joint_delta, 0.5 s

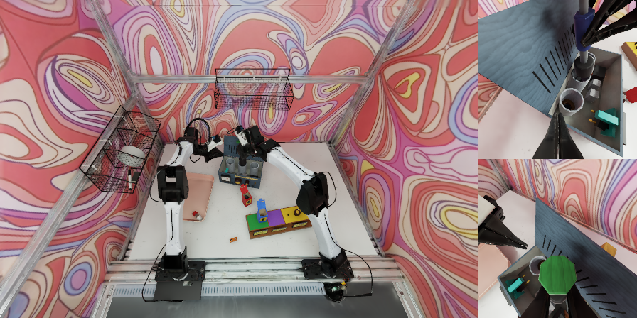R joints 35 133 128 -38 0 1, 518 48 192, 62 41 -67, 55 -84 -1, 20. L joints -1 137 122 -51 55 63, 530 155 136, 21 -83 -52, -97 -24 0, 0. Camera -121 64 886, 64 -1 -77, -1 -100 0

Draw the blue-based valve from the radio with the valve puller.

R500482426572499500484
